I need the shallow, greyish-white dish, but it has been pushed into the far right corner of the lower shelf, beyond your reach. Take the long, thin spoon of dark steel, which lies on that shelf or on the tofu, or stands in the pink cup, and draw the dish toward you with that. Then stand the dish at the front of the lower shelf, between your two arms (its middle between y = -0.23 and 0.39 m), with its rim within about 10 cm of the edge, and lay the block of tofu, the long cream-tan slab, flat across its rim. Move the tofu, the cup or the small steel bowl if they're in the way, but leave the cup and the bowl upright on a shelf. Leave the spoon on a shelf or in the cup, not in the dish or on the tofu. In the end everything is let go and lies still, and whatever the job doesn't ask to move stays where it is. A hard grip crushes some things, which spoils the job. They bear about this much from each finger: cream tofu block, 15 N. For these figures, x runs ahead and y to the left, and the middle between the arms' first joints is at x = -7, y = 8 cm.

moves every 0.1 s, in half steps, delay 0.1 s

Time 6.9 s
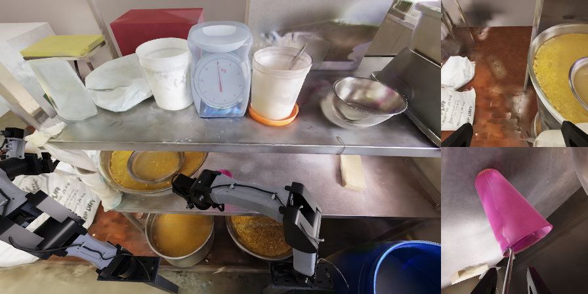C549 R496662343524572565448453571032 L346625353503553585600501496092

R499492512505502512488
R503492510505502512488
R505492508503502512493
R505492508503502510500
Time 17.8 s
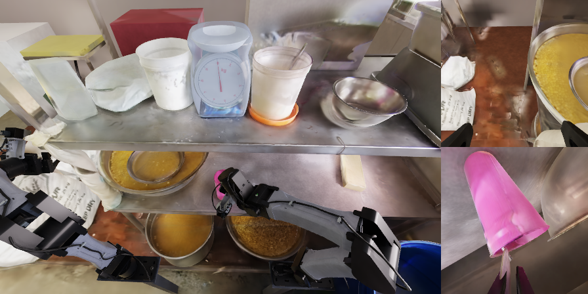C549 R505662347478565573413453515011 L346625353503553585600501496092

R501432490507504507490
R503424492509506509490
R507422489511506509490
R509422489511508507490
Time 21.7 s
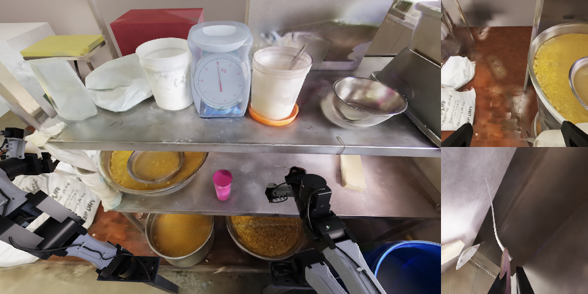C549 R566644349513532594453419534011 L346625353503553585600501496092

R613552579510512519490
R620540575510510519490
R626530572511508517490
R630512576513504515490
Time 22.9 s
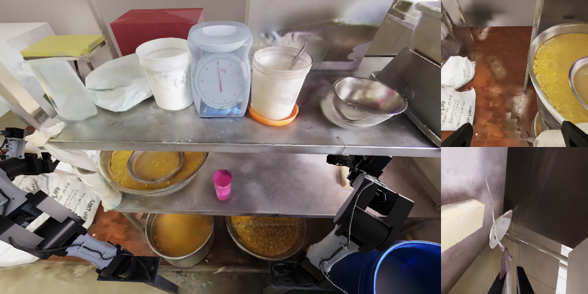C549 R643657381538535586487411543011 L346625353503553585600501496092

R652504564518500503490
R650512568514504501490
R648520572512508501490
R634528573504514500490
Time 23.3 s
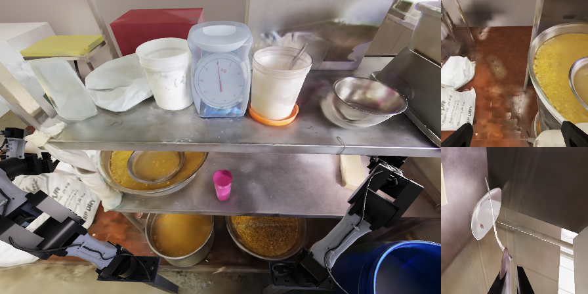C549 R671654393544526586486407535011 L346625353503553585600501496092

R622540572498524500490
R597550562486534501490
R581558554478544502490
R548564542470544504490
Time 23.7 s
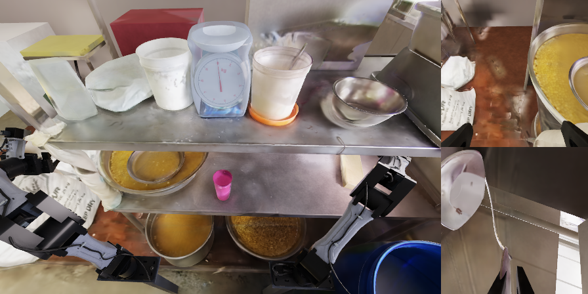C549 R691650405556519581484407533011 L346625353503553585600501496092

R528566528466544503490
R519574507466536505490
R519576492468530505490
R521580484472520504490
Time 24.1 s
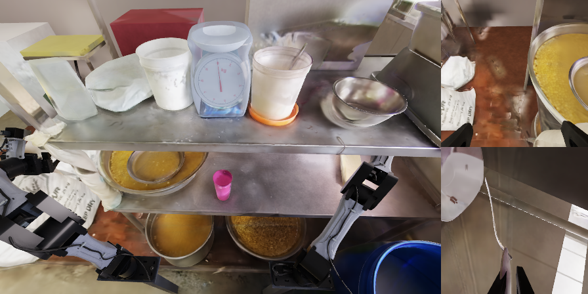C549 R693648413570524567490410543011 L346625353503553585600501496092

R519576486478512504490
R515570491482506503490
R512564497486502503490
R510562501486500503490
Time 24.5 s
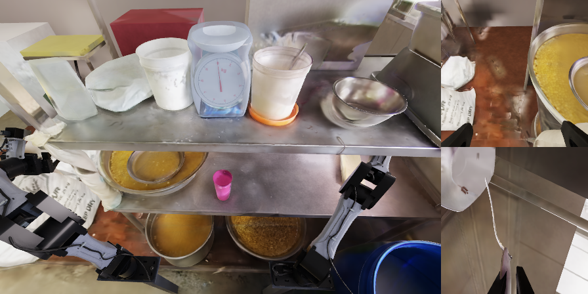C549 R695650410575528560494413548011 L346625353503553585600501496092

R508558503488498503490
R506552504490498503490
R504534500494498502490
R502510500
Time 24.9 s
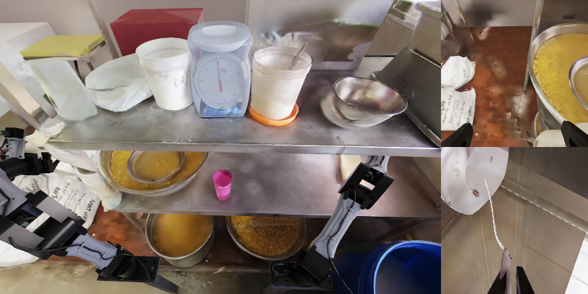C549 R695657411575532558495415553011 L346625353503553585600501496092

hold
hold
R500516502
R504534504
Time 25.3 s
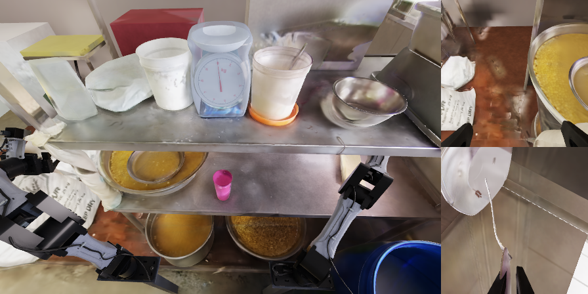C549 R695658411575532558495416553011 L346625353503553585600501496092

R506552504
R509556507
R513564507
R515570507
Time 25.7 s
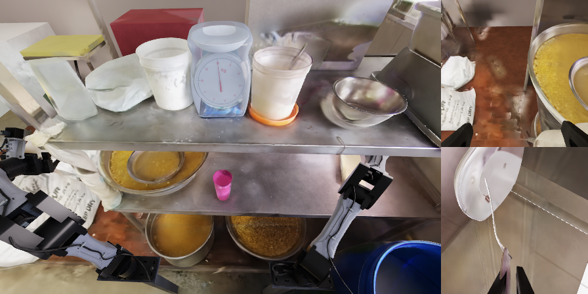C549 R695666411574534558496416554011 L346625353503553585600501496092

R515560491
R516544473504500500490
R516540447500502506490
R514532425495504512490
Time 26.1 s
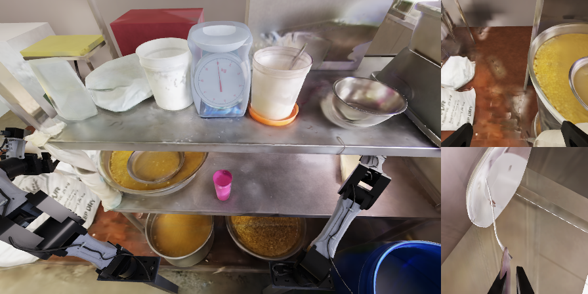C549 R697673411575528560493414550011 L346625353503553585600501496092

R513524409491506517490
R514522401492506521490
R512526399490506521490
R510526395490508521490
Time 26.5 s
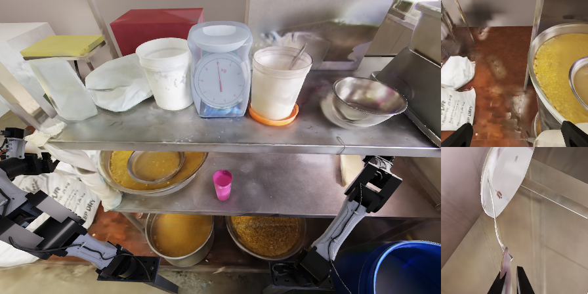C549 R699674401575529560495413549011 L346625353503553585600501496092

R507526387490508521490
R504526379490510521490
R502528373492510521490
R500528372492510521490
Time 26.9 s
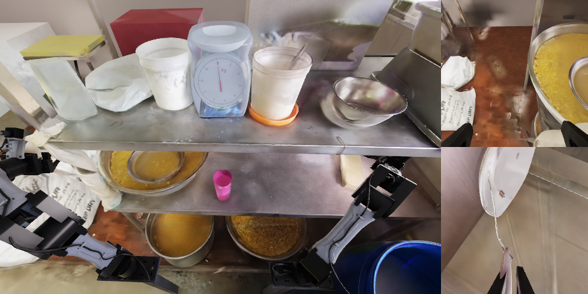C549 R700673387575533558500413549011 L346625353503553585600501496092

R496528372492508521490
R494528374492508521490
R488528377490506521490
R484528377489506519490
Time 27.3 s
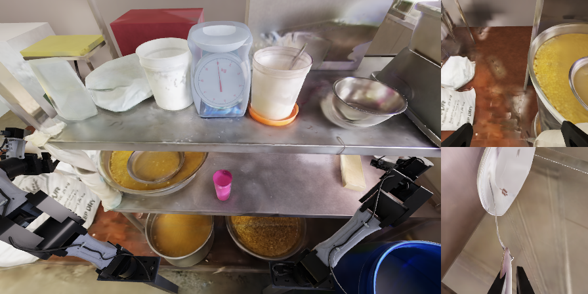C549 R700673370575535556505413548011 L346625353503553585600501496092

R478528379489506519490
R474530380489504519490
R473530384489504519490
R471530388489504517490
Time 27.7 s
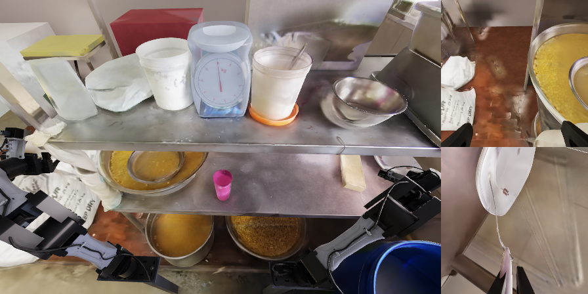C549 R699673354575538554509413548011 L346625353503553585600501496092

R473532408489502517490
R474532426489502517490
R478516452489500515490
R477502468489500515490
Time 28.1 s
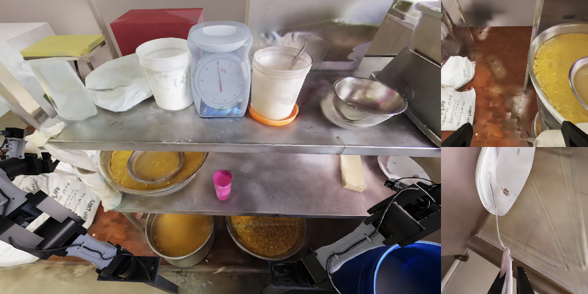C549 R698672342575538554511413547011 L346625353503553585600501496092

R478476476489502515490
R480450478491502515490
R484428479491502513490
R488406481495502508490
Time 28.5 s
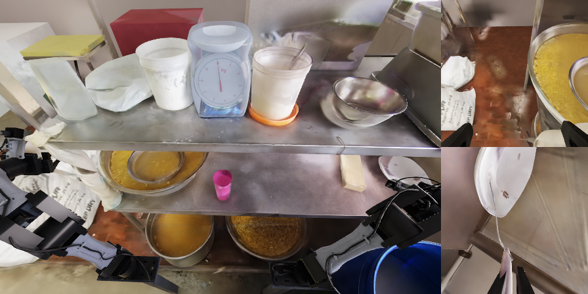C549 R697670341573543553515415550011 L346625353503553585600501496092

R491404483
R493404485
R493422487
R493440487
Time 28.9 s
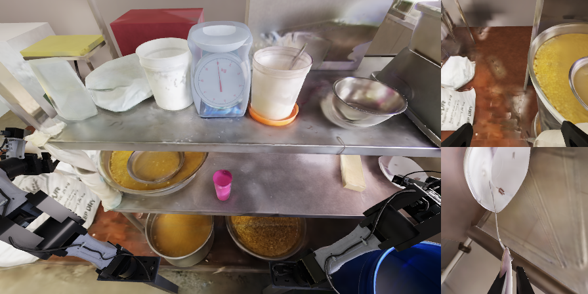C549 R696662340572547551518416552011 L346625353503553585600501496092

R493450489
R495450488502502494490
R497444488501502492490
R497444490503502492490
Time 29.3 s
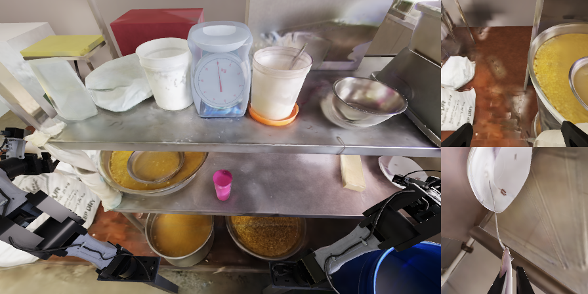C549 R696662340570549551520417553011 L346625353503553585600501496092

R499446492503502492490
R502458496504502494490
R502480498
hold
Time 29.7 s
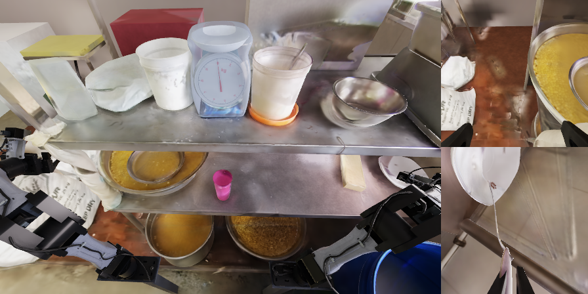C549 R696654339573545551516416552011 L346625353503553585600501496092

R498514498
R500512500
R500510500
R500510500
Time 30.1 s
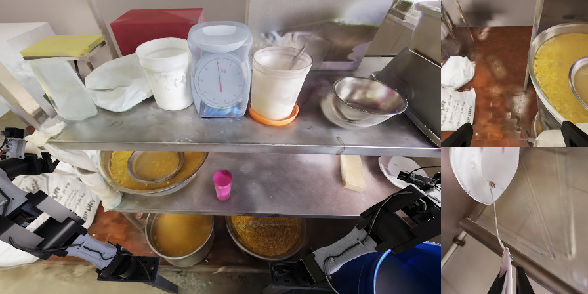C549 R696654339573546551516416552011 L346625353503553585600501496092

R500510500
R500508500
R500508500
R500508500
R500508500
R490506499506502506490
R480502498513502511490
R460502497526502520490
R442490499538504527490
R421484514551504536490
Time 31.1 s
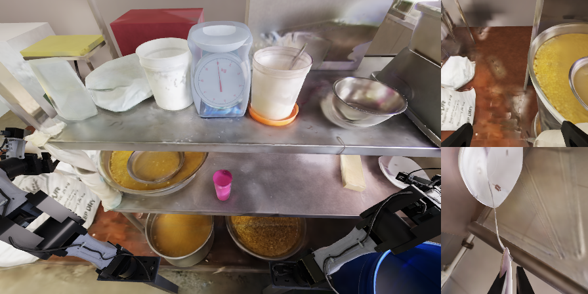C549 R693657337571548551524415547011 L346625353503553585600501496092

R406486532560506543490
R396510558564510551490
R390532581565514557490
R386538603563514559490
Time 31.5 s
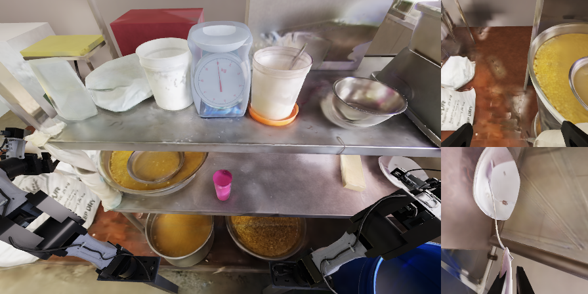C549 R681659338566550556546414523011 L346625353503553585600501496092

R388530603563520559490
R393516593561526559490
R396508585559530559490
R395514587555532560490
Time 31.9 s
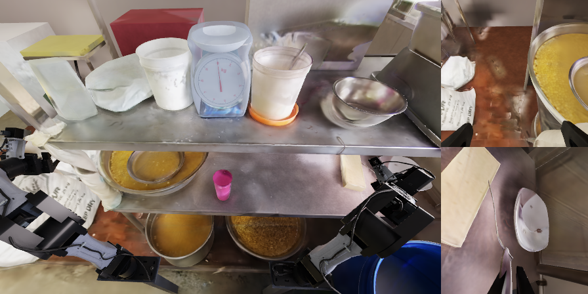C549 R661668354553555564573432498011 L346625353503553585600501496092

R391526589553534564490
R385544588549536566490
R384554584547538566490
R391558573543540567490
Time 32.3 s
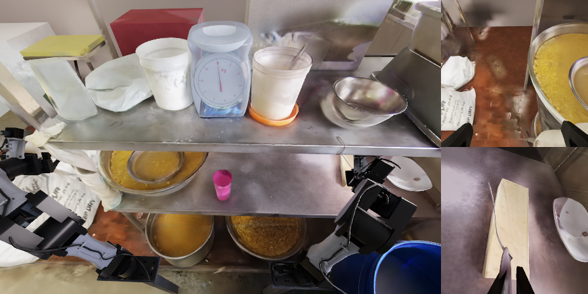C549 R642675368544557569589462475011 L346625353503553585600501496092

R397564568542542569490
R410564557537540565490
R416562551533536560490
R437554539526530544490
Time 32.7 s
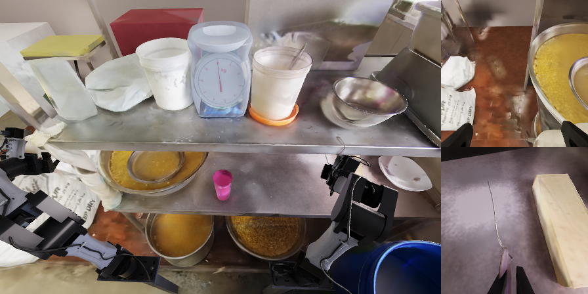C549 R624684377536559572590497457011 L346625353503553585600501496092

R454548532521524532490
R474546522516518521490
R483546515513512513490
R489546511508508505490
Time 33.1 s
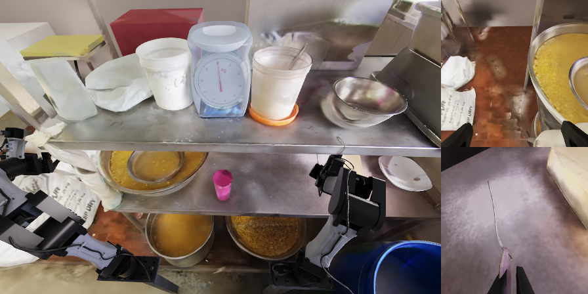C549 R617691381534560572584516448011 L346625353503553585600501496092

R491546509508504501490
R493540509506502500490
R495536508
R493530507
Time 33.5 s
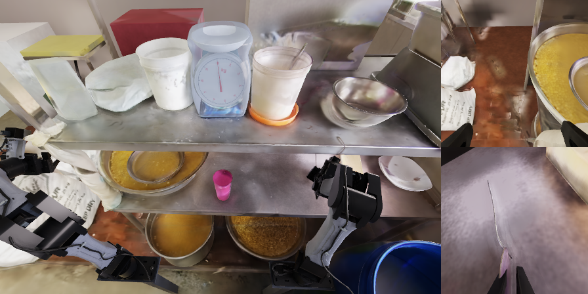C549 R617697382535559573581520445011 L346625353503553585600501496092

R490526503
R490522499
R488522497
R488522497498498498530
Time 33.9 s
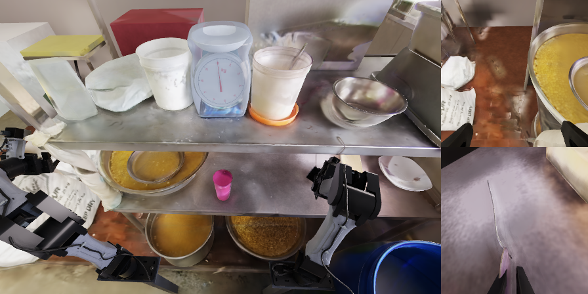C549 R617698383535557574581521445011 L346625353503553585600501496092

R488522497498498498530
R490518499498498498522
R496508500
hold
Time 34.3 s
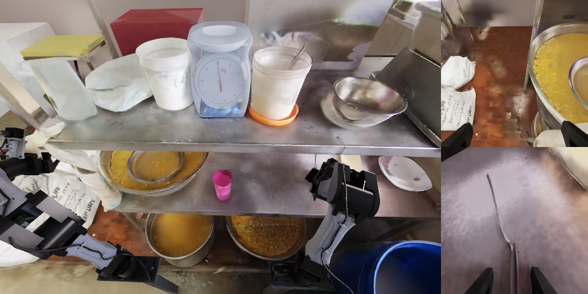C549 R616700382535558574582520446039 L346625353503553585600501496092

hold
hold
hold
hold
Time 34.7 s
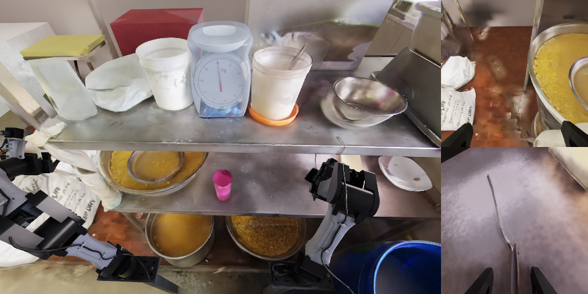C549 R616700382535557574582520446039 L346625353503553585600501496092

hold
R496484494
R493466487
R502440478500504506500
R514414471505510510500
R550400472516526519500
R580408468521538530500
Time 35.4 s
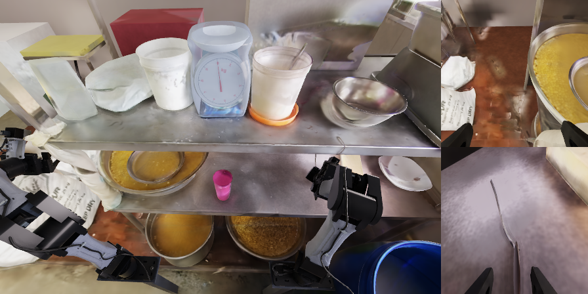C549 R616693380536557574580521445039 L346625353503553585600501496092

R608422465527550542500
R620418468534554547500
R620422470538556551500
R622426468543554555500
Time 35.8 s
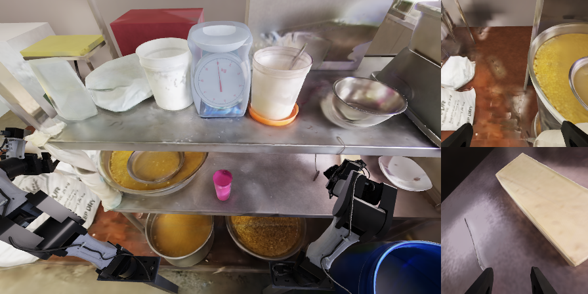C549 R635685373547556568558539428039 L346625353503553585600501496092

R622444464543554557506
R621464460541554559506
R619494458539552561500
R615512459537552563500
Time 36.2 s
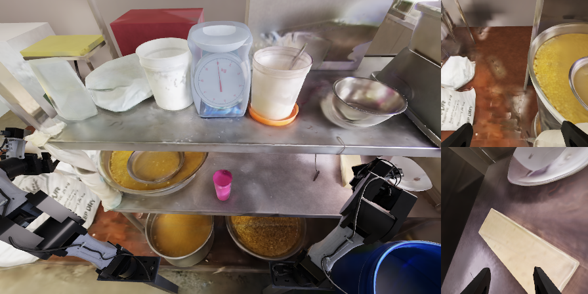C549 R657676367557553563524563426045 L346625353503553585600501496092

R609526455539550565500
R605528455539550563500
R589528461537544557500
R578526466534540551500
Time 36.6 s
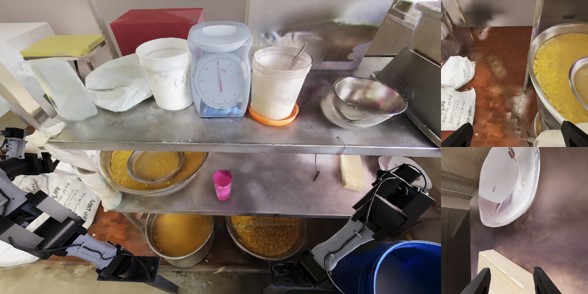C549 R678681358560558555485576437045 L346625353503553585600501496092

R554516476529530542500
R539510481525524534500
R519500490518514525500
R508496497514506519500
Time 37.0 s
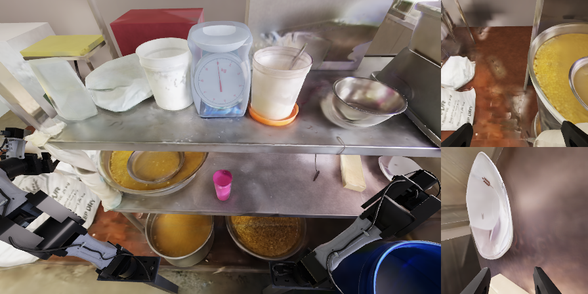C549 R687686353560561551462578450045 L346625353503553585600501496092

R500492502509502513500
R500492502507500509500
R500492500505498510500
R502492500505498508500
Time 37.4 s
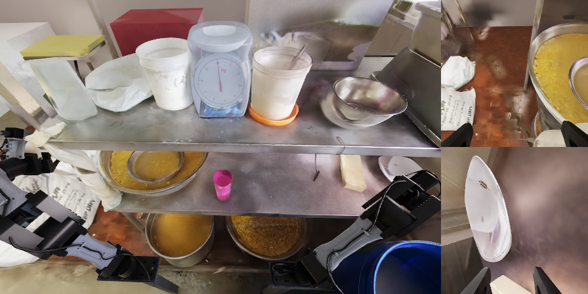C549 R688686353559562552458578453045 L346625353503553585600501496092

R502492500504498506500
hold
R498504498
hold
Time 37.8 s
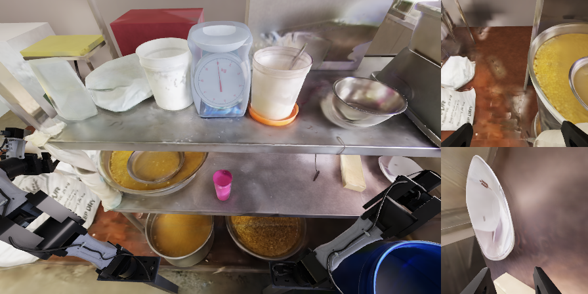C549 R688685353557563553457578455045 L346625353503553585600501496092

hold
hold
R502496500
R502496500
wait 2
R513506507
R523516514
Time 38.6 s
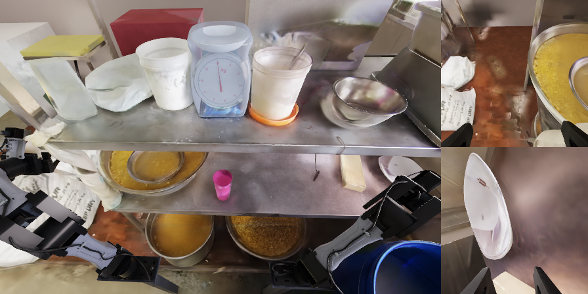C549 R688685353556563554456578455045 L346625353503553585600501496092

R534528523
R536538527
R532536528
R528530528
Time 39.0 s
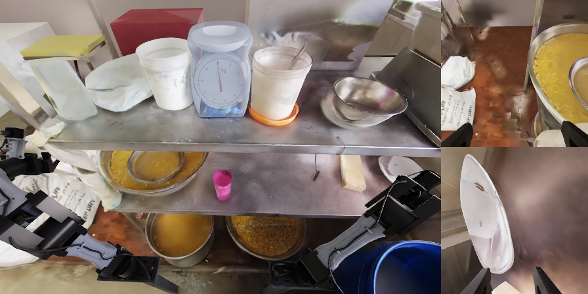C549 R693690356556563553456578455045 L346625353503553585600501496092

R524524528
R524522528
R518522527
R512522525
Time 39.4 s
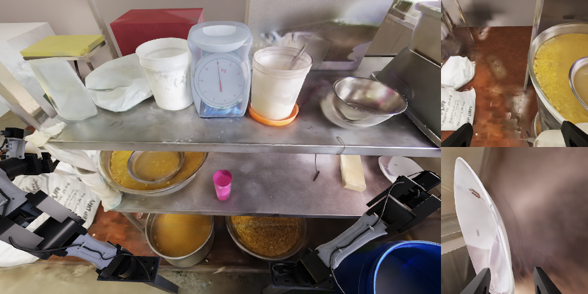C549 R699694359557562554456578455045 L346625353503553585600501496092

R504516520
R497510516
R493506511
R493506511
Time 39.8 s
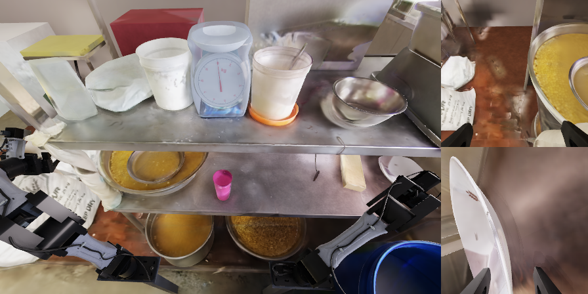C549 R701696361557562554456578456045 L346625353503553585600501496092

R493506511498500500460
R493506511498500500460
R495506508498500500476
R490518499494502504500
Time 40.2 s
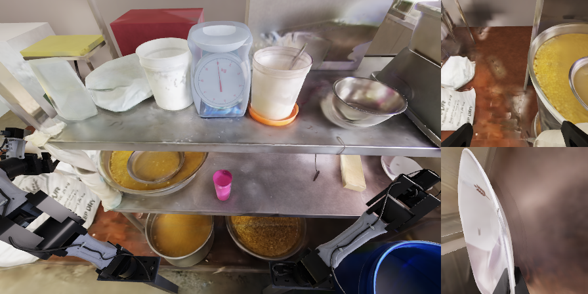C549 R701694363558560555458580456004 L346625353503553585600501496092

R492520495496502506500
R492520495496502506500
R492520495496502506497
R492518495496502506497
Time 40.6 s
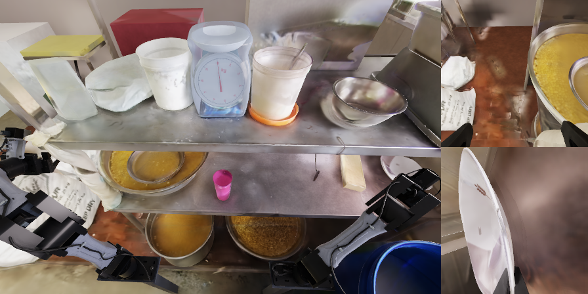C549 R701694363558560555459580456004 L346625353503553585600501496092

R489498491496502506497
R485478487496500506497
R481448485
R478418480
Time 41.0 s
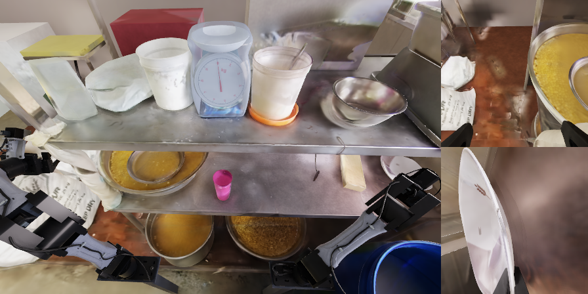C549 R701694363558561554458580456004 L346625353503553585600501496092

R476400478
R480388480
R491398487
R503404492505500490497
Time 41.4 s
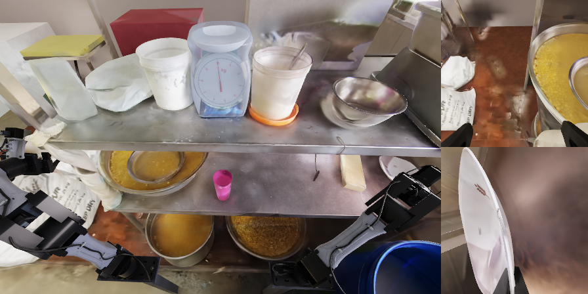C549 R696691360553568552452574452004 L346625353503553585600501496092

R512410497509500485497
R514410499509500483497
R514410499509500483497
R516410499509500483497
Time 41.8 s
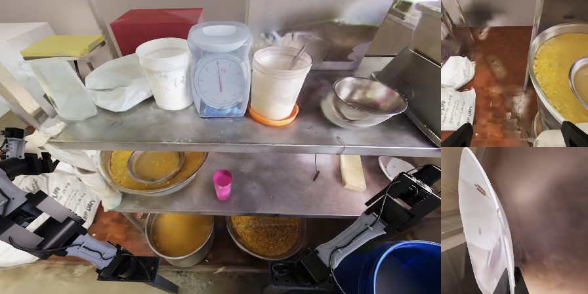C549 R695690360552569551451572452004 L346625353503553585600501496092

R516412501509500483497
R521418506511500481497
R523424512512500479497
R525434512513500481497
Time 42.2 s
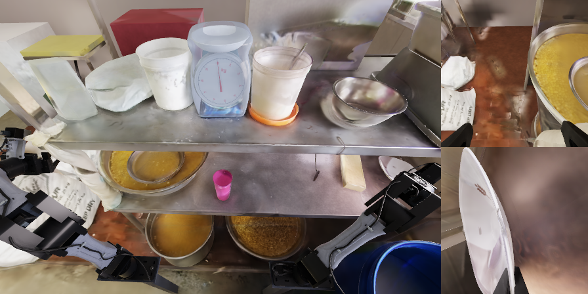C549 R693687359551570550450571451004 L346625353503553585600501496092

R523450512511500483497
R521468510509500487497
R519480509505500490497
R514486505503500492497
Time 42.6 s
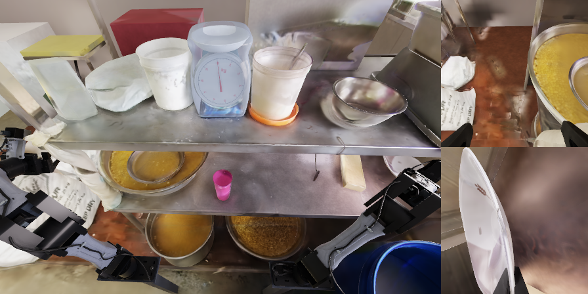C549 R695681360554566552454575453004 L346625353503553585600501496092

R510490503
R506498502
R502504500
R500506498
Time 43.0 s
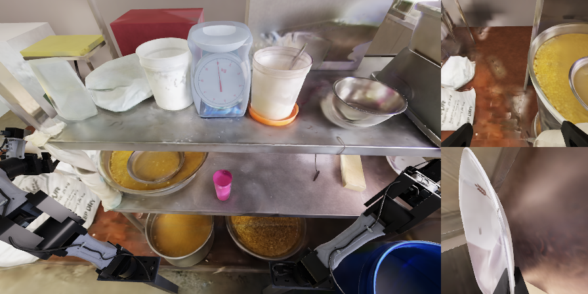C549 R697679360556563553456578455004 L346625353503553585600501496092

R500506498
R500508498
R500508498
R500506498
R500506500
R498506500
R498506500
R480498504500492502497
R464490507500486502497
R431476514500476500497
R397464518500464500497
R358452525502450498497
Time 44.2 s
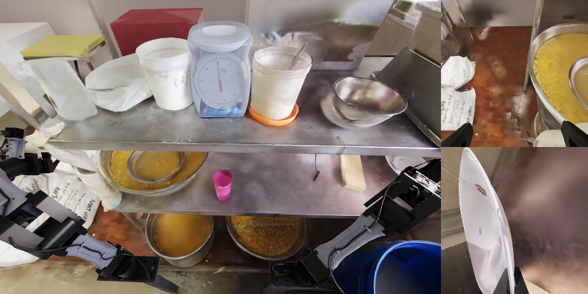C549 R694678360555563554458577453004 L346625353503553585600501496092

R332446536504440498497
R309462541502430500497
R299480540502426500497
R292504533500424504497
